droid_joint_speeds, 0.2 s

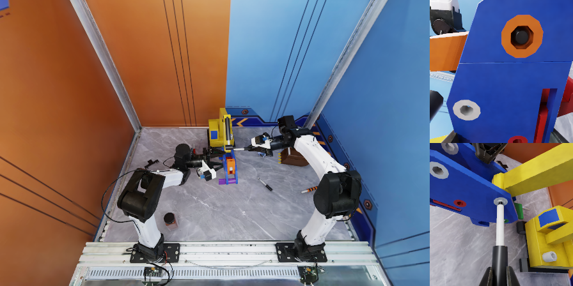R joints 8 103 91 -50 -56 -85, 383 -112 235, 15 85 -50, 91 7 40, 14. L joints -20 103 49 57 66 72, 334 16 219, 7 -100 1, -26 -3 -97, 71. Camera -128 55 874, 65 0 -76, 0 -100 0

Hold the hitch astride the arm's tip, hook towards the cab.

[0.03, 0.03, 0.02, 0.00, 0.00, 0.05, 1.00, 0.00, 0.00, 0.00, 0.00, 0.00, 0.00, 0.69]
